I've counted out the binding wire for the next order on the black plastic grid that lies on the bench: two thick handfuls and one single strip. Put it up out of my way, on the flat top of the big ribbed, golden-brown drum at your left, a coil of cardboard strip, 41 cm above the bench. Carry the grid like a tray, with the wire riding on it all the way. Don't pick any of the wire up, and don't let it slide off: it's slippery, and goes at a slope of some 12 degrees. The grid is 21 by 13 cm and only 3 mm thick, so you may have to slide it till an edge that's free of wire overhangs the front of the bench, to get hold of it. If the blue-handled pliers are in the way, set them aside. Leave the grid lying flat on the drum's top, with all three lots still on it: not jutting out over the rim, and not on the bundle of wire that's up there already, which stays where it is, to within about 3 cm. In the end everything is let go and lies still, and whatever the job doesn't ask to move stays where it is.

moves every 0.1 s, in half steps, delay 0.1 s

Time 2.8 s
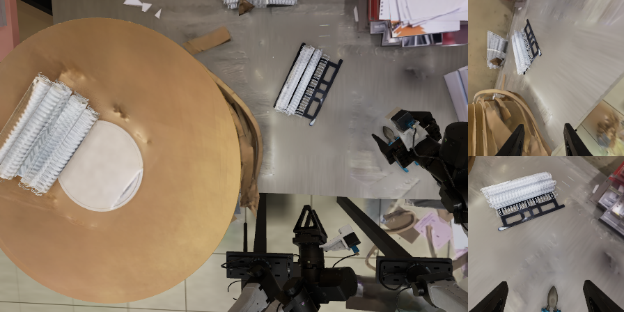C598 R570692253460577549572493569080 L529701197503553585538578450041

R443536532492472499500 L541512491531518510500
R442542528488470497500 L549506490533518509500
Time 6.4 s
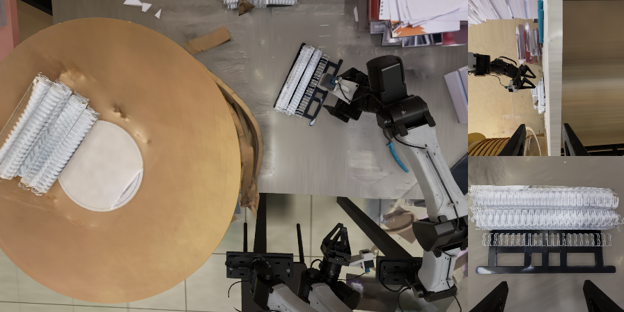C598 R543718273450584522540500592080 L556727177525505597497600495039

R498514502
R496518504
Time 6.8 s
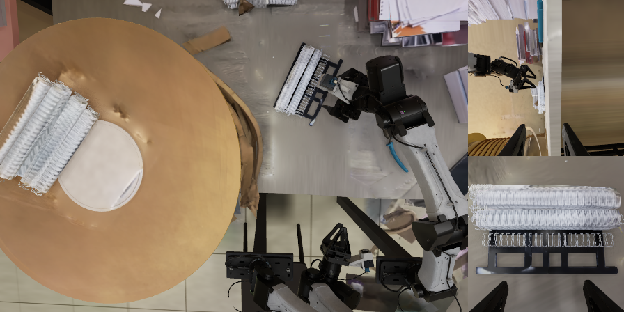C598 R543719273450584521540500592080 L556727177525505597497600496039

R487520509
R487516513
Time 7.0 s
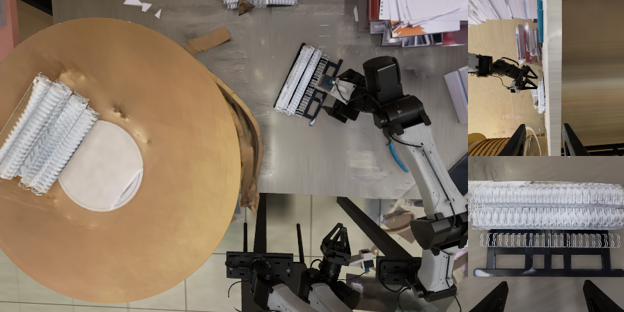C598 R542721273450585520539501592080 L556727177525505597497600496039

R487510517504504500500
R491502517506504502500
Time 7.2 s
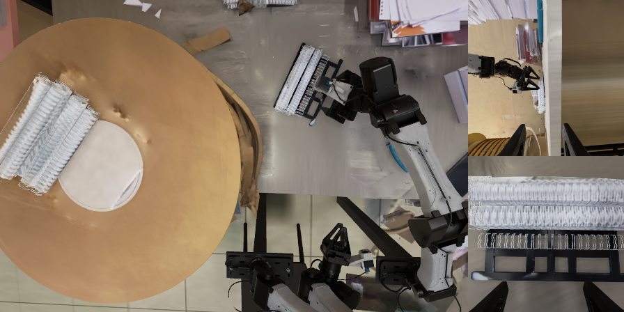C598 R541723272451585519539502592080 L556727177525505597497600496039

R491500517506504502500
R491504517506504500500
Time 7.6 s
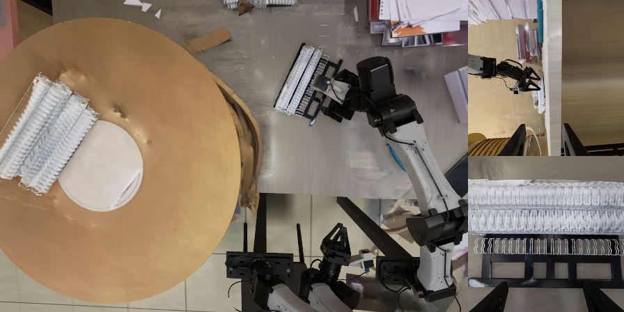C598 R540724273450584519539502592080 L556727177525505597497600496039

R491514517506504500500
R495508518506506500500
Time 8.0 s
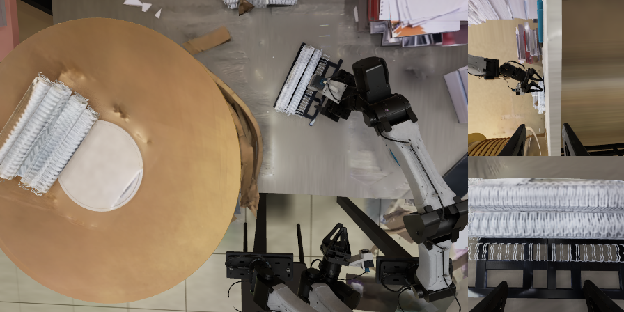C598 R539726274450584520539502592080 L556727177525505597497600496039

R501520510
R503526508
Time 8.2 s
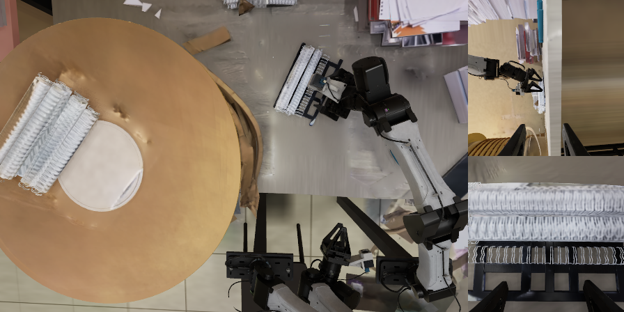C598 R538726274449584521539501592080 L556727177525505597497600496039

R504528506
R504530506
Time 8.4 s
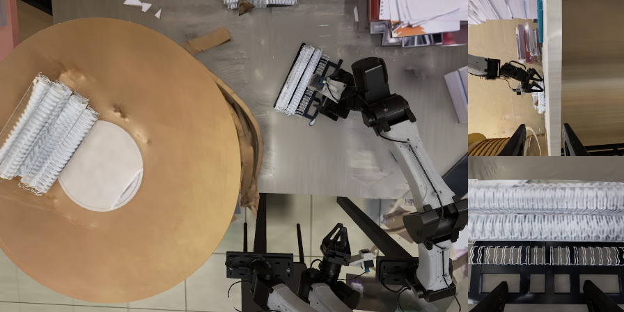C598 R538727274449584521539501592080 L556727177525505597497600496039

R504526506
R506530504
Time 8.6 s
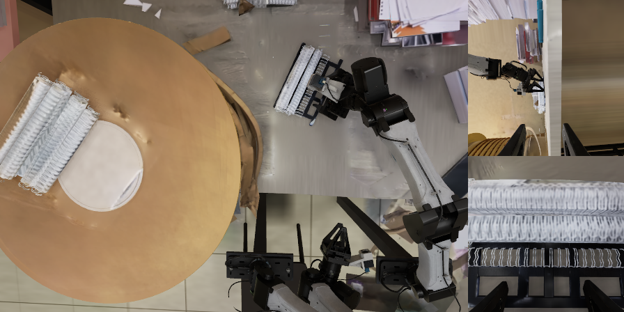C598 R538728275448583522539500592080 L556727177525505597497600496039

R500500500500500500500
R500500500
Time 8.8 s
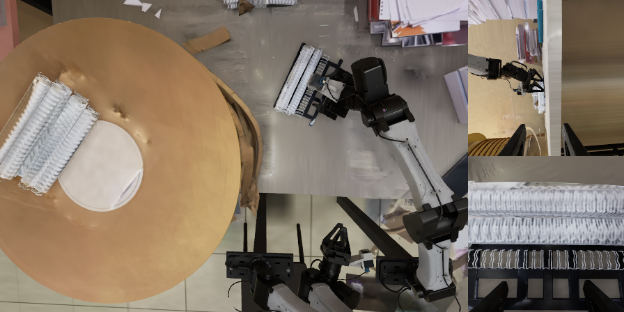C598 R537728275448582522539500592080 L556727177525505597497600496039

hold
hold
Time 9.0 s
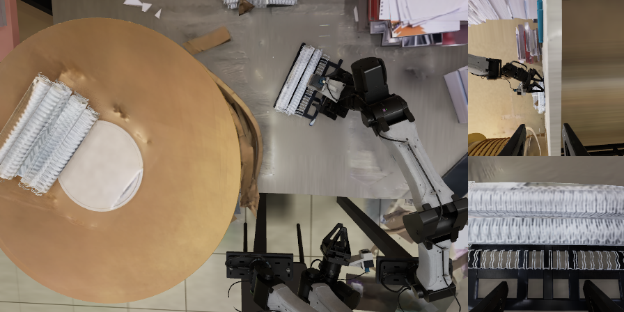C598 R537728275448582522539500592080 L556727177525505597497600496039

R500500502500500500476
R500500502500500500476
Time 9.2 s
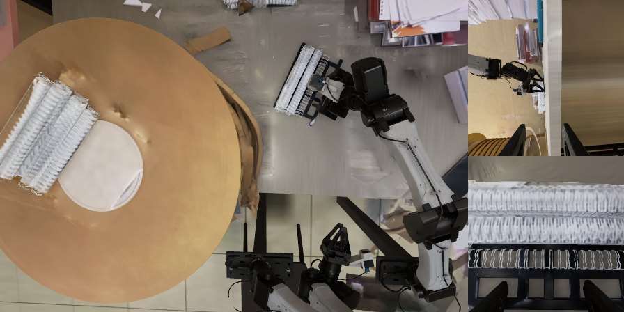C598 R537728275448583522539500592069 L556727177525505597497600495039

R500500502500500500487
R502502502500500500493
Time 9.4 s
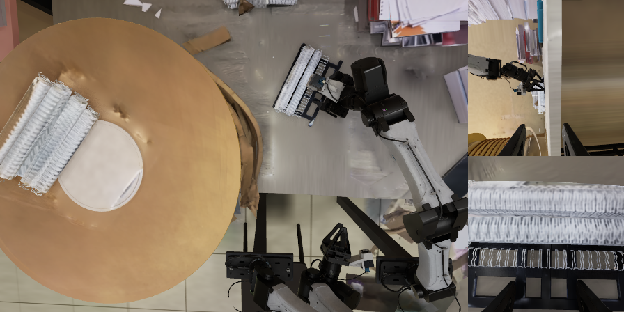C598 R537728275448583522539500592064 L556727177525505597497600495039

R502502500500500500493
R502502500500500500493
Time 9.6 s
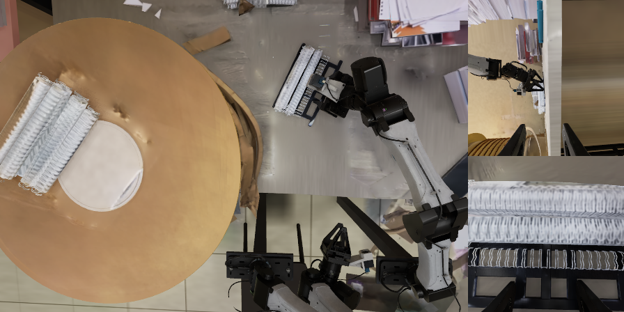C598 R537728275448583522539500592064 L556727177525505597497600495039

hold
R502502500
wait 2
R500494500
R500488500
R503486492500504500490
R505484484500506500490
R513484465500514500490
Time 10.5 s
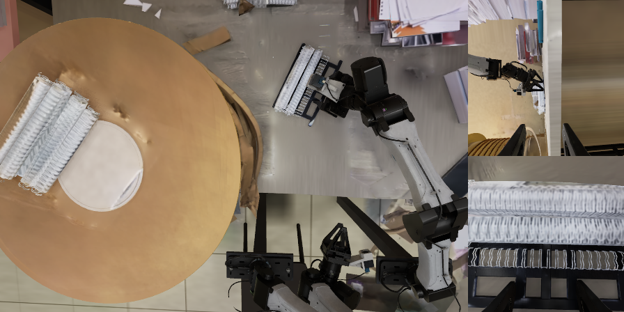C598 R537728275448582522539500592064 L556727177525505597497600495039

R518484447500520498490
R524484428500528498490
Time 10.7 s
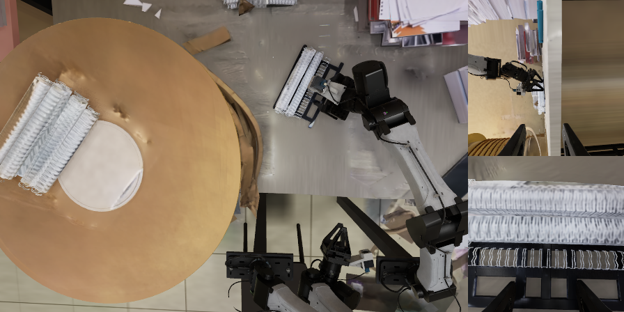C598 R538728272448582523541500591064 L556727177525505597497600495039

R522484421500534498490
R519482439502532498490
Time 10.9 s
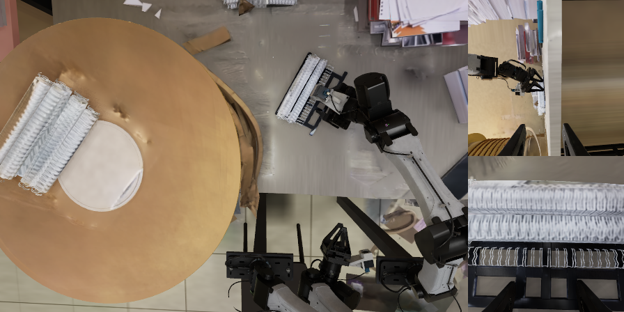C598 R540728266449582526546500589064 L556727177525505597497600495039

R519482441502534500490
R523482440502538500490
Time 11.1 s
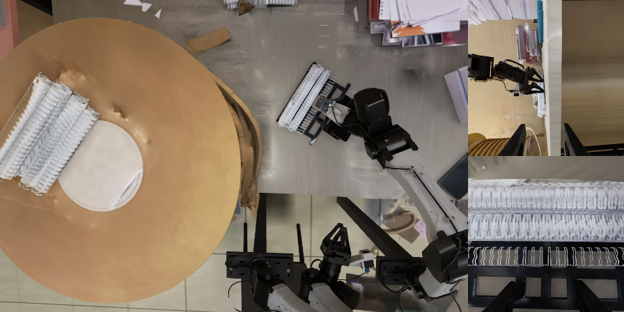C598 R541728260452583528551500586064 L556727177525505597497600495039

R524482446502536500490
R525482442502538500490
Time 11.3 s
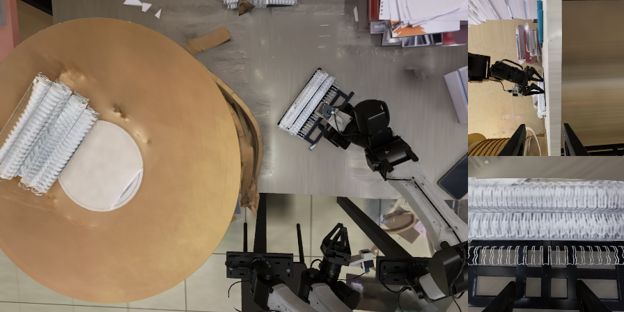C598 R543728254454583531557500582064 L556727177525505597497600495039

R525482438504540500490
R524482446504536500490
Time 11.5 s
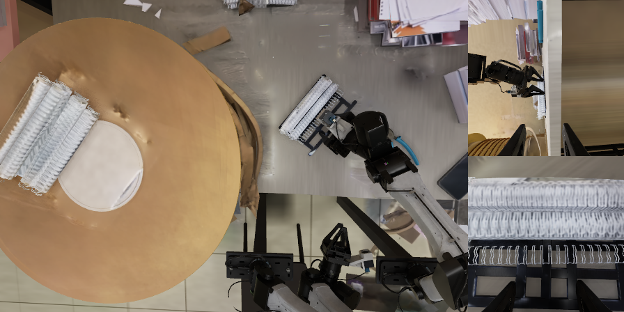C598 R544728250456583535562500578064 L556727177525505597497600495039

R525482442504536500490
R527482440504540500490
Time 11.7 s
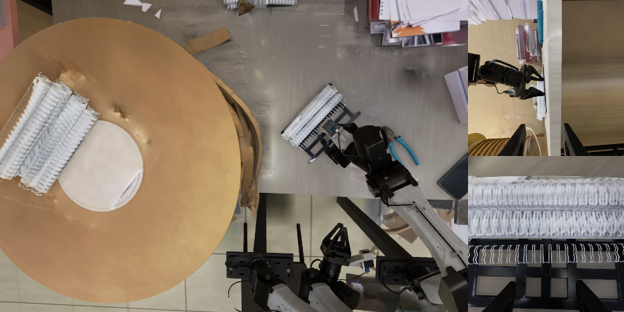C598 R545728244459583537567500574064 L556727177525505597497600495039

R526482450504534500490
R526480444504536500490
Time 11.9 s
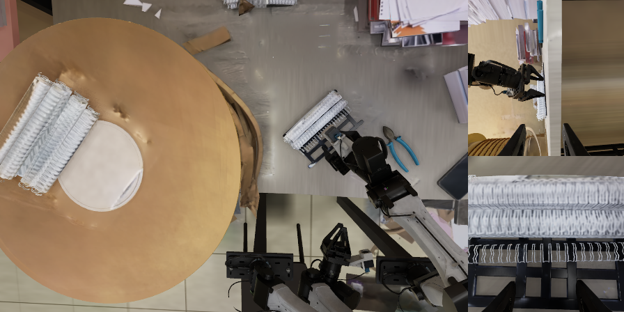C598 R547728238462583540572500569064 L556727177525505597497600495039

R529480442506540500490
R528480450506536500490
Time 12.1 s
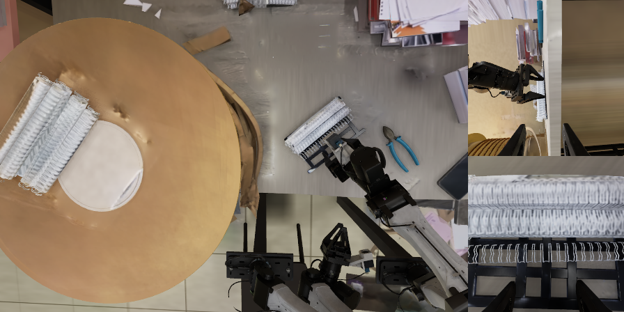C598 R548728234465584542577500564064 L556727177525505597497600495039

R528480446506538500490
R528480444508542503490
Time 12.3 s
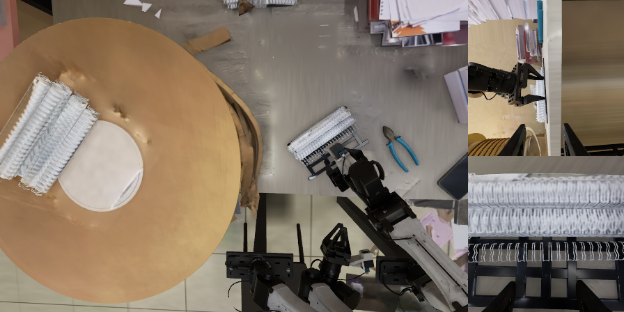C598 R549728228468584544581500559064 L556727177525505597497600495039

R527478456508536503490
R530478448508536503490
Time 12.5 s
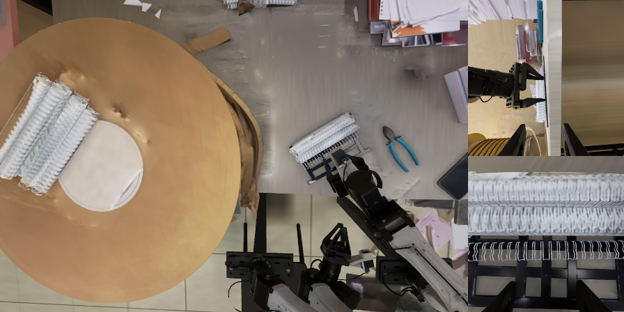C598 R550728223471584546585500553064 L556727177525505597497600495039

R530478448508540503490
R535478431508546503490
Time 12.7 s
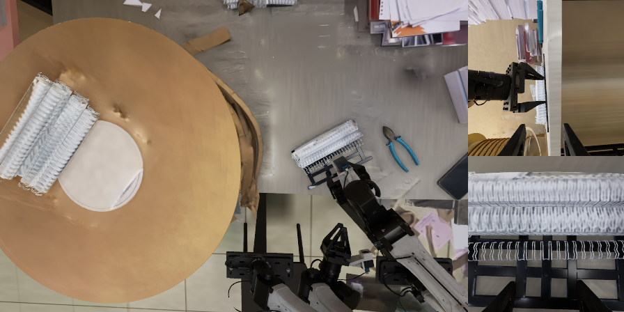C598 R551728218474584547587500548064 L556727177525505597497600495039

R536480427508550503490
R539482431510552503490
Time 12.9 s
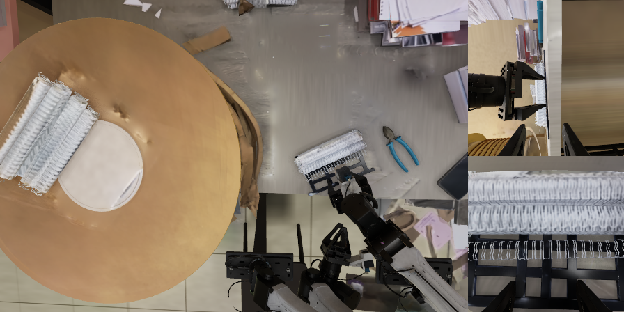C598 R552728211478584549591499542064 L556727177525505597497600495039

R543486435510554501490
R544486447510550501490
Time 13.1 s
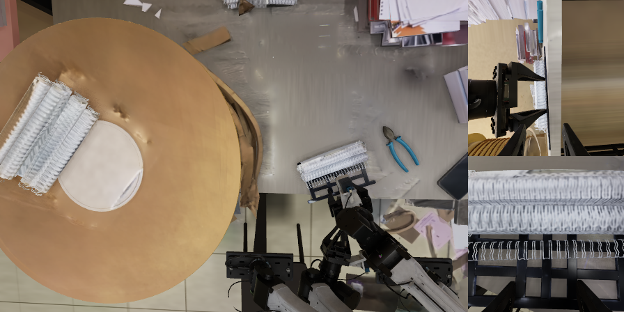C598 R553728204482585550594499534064 L556727177525505597497600495039

R544486455510546501490
R542486471510540501490
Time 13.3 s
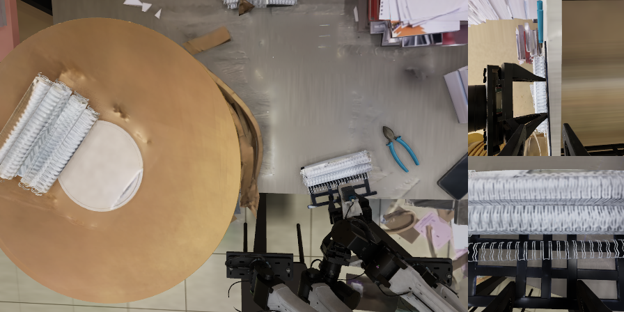C598 R554728199486584552596499526064 L556727177525505597497600495039

R539486483510534501490
R532484496510526501490
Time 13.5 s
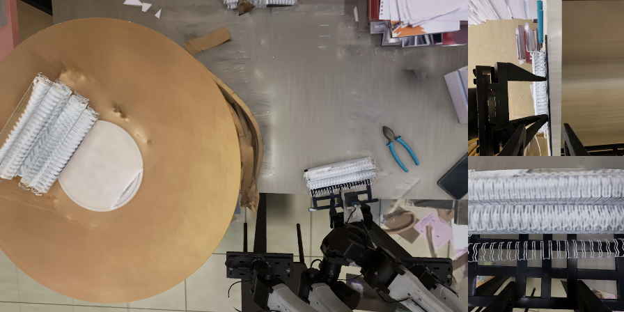C598 R555728196490584553598499520064 L556727177525505597497600495039

R528484502510520501490
R526484506510514499514
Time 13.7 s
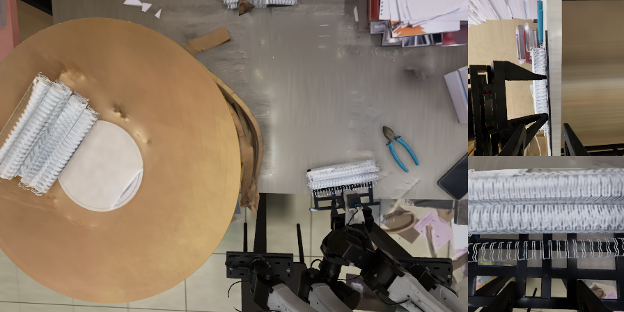C598 R556728195492584553599499516064 L556727177525505597497600495039

R522484506510512499513
R519484508510510499509
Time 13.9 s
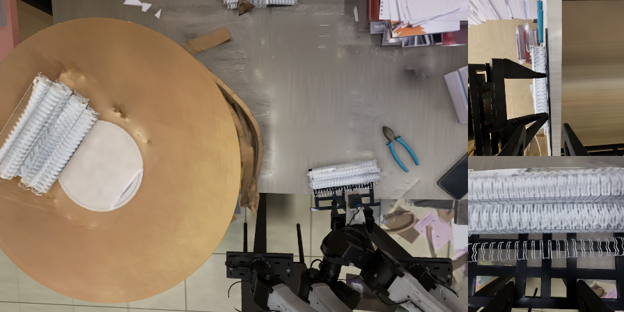C598 R557728195493584553599499514071 L556727177525505597497600495039

R517484507510508499500
R514484507510506499500
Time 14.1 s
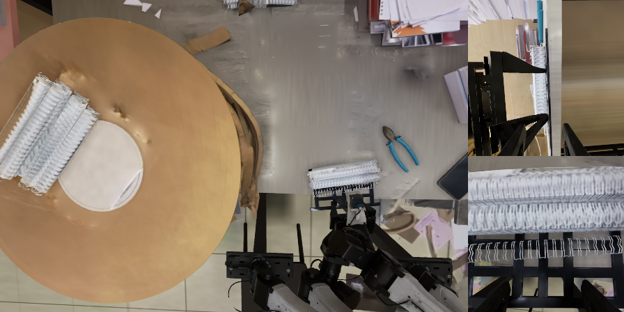C598 R558728195494584554599499512075 L556727177525505597497600495039

R508488507508504501500
R506478504
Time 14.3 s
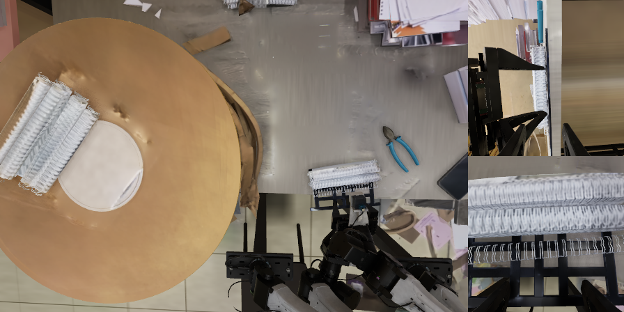C598 R559727195495583556599499511075 L556727177525505597497600495039

R504466502
R514442503498500500500
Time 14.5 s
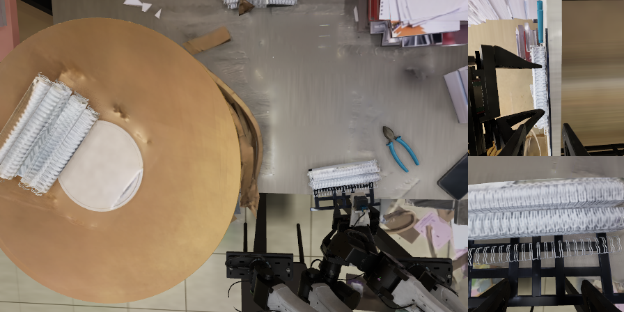C598 R560725195495582557599498510075 L556727177525505597497600495039

R521424508
R525416510496498500500
